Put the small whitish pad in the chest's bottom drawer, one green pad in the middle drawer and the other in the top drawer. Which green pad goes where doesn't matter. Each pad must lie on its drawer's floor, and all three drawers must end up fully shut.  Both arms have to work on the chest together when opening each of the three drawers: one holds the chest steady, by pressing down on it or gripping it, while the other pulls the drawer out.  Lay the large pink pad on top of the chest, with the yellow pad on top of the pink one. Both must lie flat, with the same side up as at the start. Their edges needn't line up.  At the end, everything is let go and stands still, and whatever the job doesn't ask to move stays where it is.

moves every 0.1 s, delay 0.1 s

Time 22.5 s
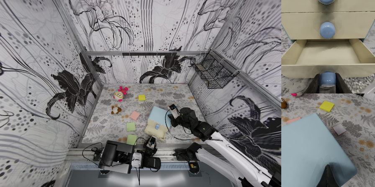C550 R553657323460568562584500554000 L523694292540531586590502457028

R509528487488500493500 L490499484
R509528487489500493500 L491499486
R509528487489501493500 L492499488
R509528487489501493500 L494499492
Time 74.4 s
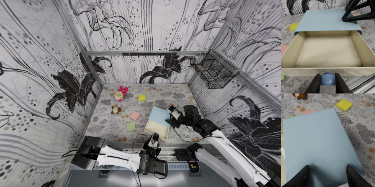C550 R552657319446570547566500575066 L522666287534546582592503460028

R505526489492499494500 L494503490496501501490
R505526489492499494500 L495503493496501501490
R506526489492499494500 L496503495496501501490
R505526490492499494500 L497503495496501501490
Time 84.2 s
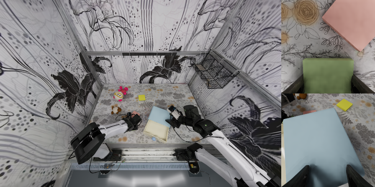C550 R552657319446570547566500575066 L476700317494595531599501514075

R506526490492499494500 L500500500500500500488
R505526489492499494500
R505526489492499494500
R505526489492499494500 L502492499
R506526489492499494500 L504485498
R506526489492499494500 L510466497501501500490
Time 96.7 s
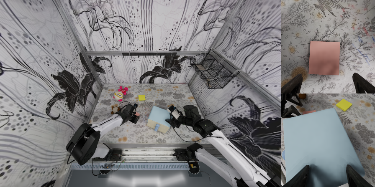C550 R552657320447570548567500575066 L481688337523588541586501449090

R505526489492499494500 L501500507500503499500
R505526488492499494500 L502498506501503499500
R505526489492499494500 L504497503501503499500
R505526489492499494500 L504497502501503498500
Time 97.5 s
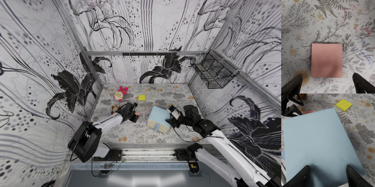C550 R552657320447570548567500575066 L481689338524588540585501447090

R505526489492499494500 L502498502
R505526489492499494500 L501499502
R505526489492499494500
R505526488492499494500
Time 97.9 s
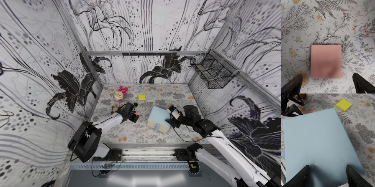C550 R552657320447570548567500575066 L482688339525588541585500447090

R505526489492499494500
R505526489492499494500
R505526488492499494500
R504515491492499494525 L501505503
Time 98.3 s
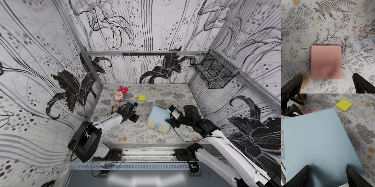C550 R552657320447570548567500575066 L482688339526588541584500447090

R503504493492499494525 L502509507
R502492499491499495515 L504515511
R501479506493499496500 L506517515
R500473511496500498500 L507514515
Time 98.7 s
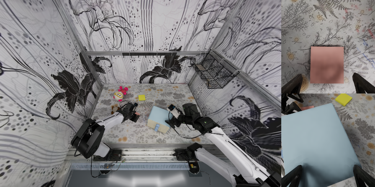C550 R553657320452576542568503573090 L482692340524588540585500447090

R502475524500503499500 L507511512
R504481534502505499500 L505509508
R505487543501506498500 L504510506
R502489534503504499500 L503508503
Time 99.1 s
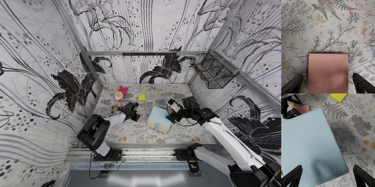C550 R555653327457582539573505568091 L483696344525588540585500447090

R502487537504504500500 L501509500
R503486540505505500500 L500508498
R505485550504508499500 L500510497
R502487541505506500500 L499511495
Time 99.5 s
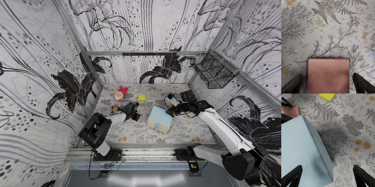C550 R558653337463585539578505563091 L484697346526587542585501447090

R503487540504507500500 L498510494
R504487543504507500500 L498508493
R505486551504509499500 L497508492
R504489542504507500500 L497509492497501502500
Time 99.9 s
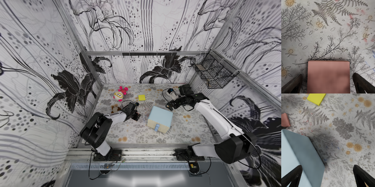C550 R560652349469586540583504556091 L485698346526587543585501447090

R504490538503508500500 L498507493
R504489537502508500500 L499504496
R504488539503507500500 L499503496
R503491535503506500500 L499502497
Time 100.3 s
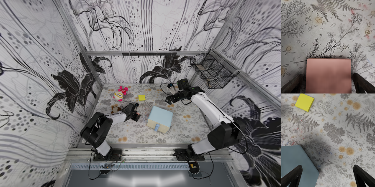C550 R562651361475588541587502549091 L484699345526587542585501447090

R503493527502505500500 L499502497
R500492519503504500500 L499502498
R499491518503503501500 L499501498
R499492517503503501500
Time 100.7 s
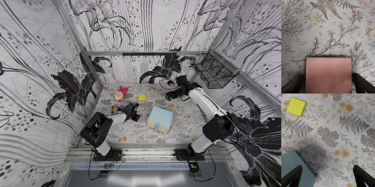C550 R564651367479589540590501544091 L484700345525588541584501446090

R499492519504502501500
R499493518504502501500
R499493517504502501500
R498492518504502501500
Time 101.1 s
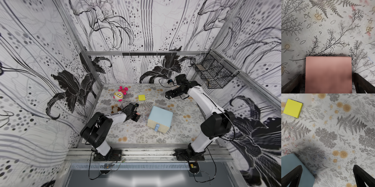C550 R565651370481590540591501541091 L484700344525588540584501446090

R498492518504502501500
R498492515504501502500
R498493512504500502500
R497493510504500502500
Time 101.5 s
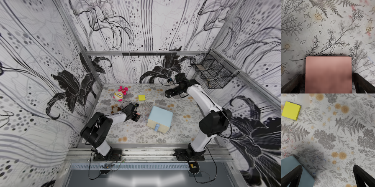C550 R565651373482590540592501539091 L484700344525588540584501446090

R496493510505500502500
R496493510505499502500
R495493510505499502500
R496493510505499502500
R496494509505499501500
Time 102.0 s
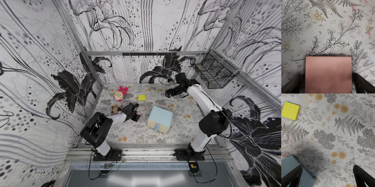C550 R565650373482590540592501539091 L484700344525588540584501446090

R497496506503499501500
R498498503
R498499501
hold
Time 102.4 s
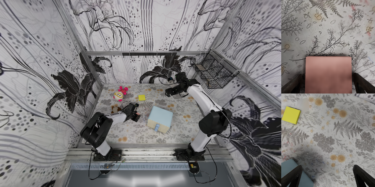C550 R565649375482588543592500539091 L484700344525588540584501446090

hold
hold
L500500501501500499468
L500500501501500499468
L501499501501500499482
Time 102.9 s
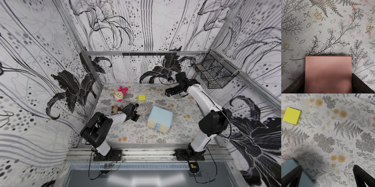C550 R565649375481588544592500539091 L484700344525588540584501446074

L501499501500500500488
L501499501500500500488
L500499501500500500488
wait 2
L503491499
L505483499
L511463496
L518444495
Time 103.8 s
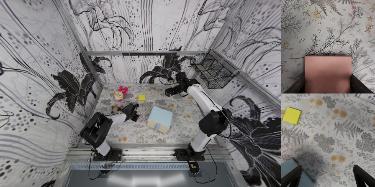C550 R565649375481588544592500539091 L484699343524589539584501446072

L523427495503500498490
L521423493
L516427489500498501490
L514432485497498503490
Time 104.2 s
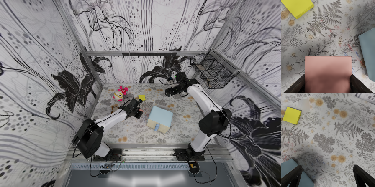C550 R565649375481588543592500539091 L493677343530586541582499443072

L513434483497498504490
L513434482497498504490
L517450480497498504490
L520469479497498504490
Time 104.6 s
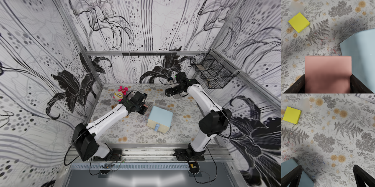C550 R565649375481588543592500539091 L502654339532585541580499441072

L520489480496498506490
L523501482496498506490
L528501485498498504490
L533499485500498502490
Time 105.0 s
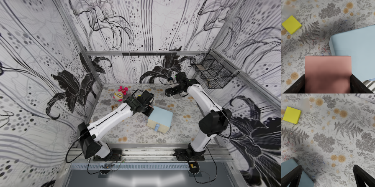C550 R565649375481588543592500539091 L512649332531588537578499438072

L526497491501497501490
L527496492502497501490
L529496492502497501490
L535496490503498501490
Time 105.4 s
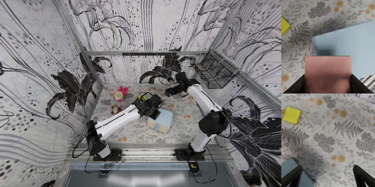C550 R565649375481588543592500539091 L522649326531588535577499436072

L528497491502498501490
L524503496502497501490
L520506501502497501490
L521507504503497501490
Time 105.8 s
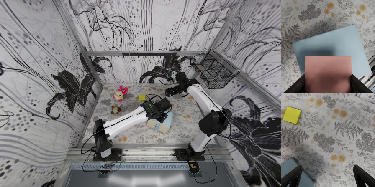C550 R565649375481588543592500539091 L532650321531589534575499434072

L517505504503497501490
L513505505503497500490
L508505508503497499490
L506505511503497499490
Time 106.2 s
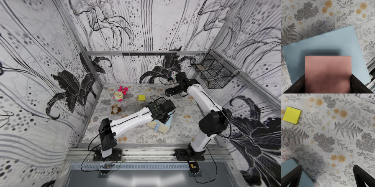C550 R565649375481588543592500539091 L537653321530589534575500434072

L506508511503497499490
L506511510503497500490
L505512509503498500490
L504512508503498500490
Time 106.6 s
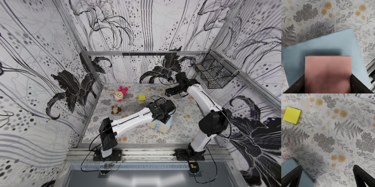C550 R565649375481588543592500539091 L538654322531589534576499434072

L503512508503498500490
L502509507503498500490
L502506507503498500490
L502503507503498500490
